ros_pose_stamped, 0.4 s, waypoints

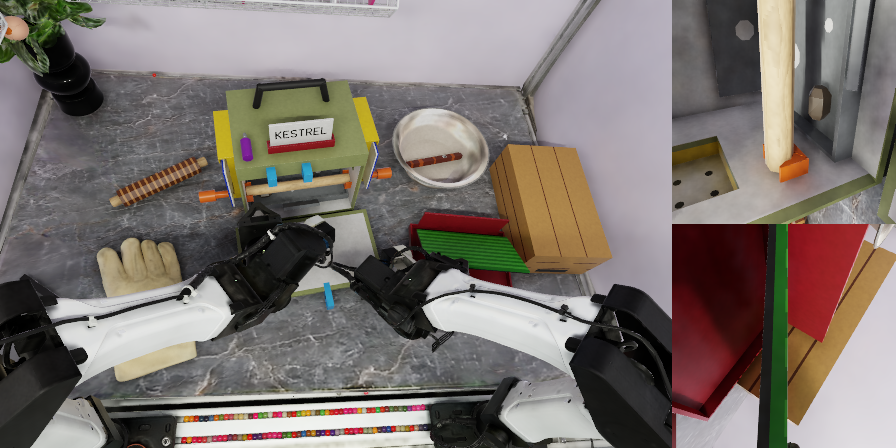R 247 -268 93, 58 -70 -42, 54 -5 84, 5. L 336 82 110, 89 15 -43, -43 -4 -90, 34. Camera 12 22 734, 44 -10 -89, -5 -99 9
right_pose: {position: {x: 0.2469, y: -0.2681, z: 0.0928}, orientation: {x: 0.720, y: 0.435, z: 0.082, w: 0.534}}
right_gripper: {position: 0.0048}
left_pose: {position: {x: 0.3356, y: 0.0823, z: 0.1098}, orientation: {x: -0.639, y: 0.556, z: -0.336, w: 0.412}}
left_gripper: {position: 0.0336}

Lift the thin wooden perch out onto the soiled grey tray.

right_pose: {position: {x: 0.2597, y: -0.2672, z: 0.0657}, orientation: {x: 0.720, y: 0.436, z: 0.089, w: 0.533}}
right_gripper: {position: 0.0000}
left_gripper: {position: 0.0338}
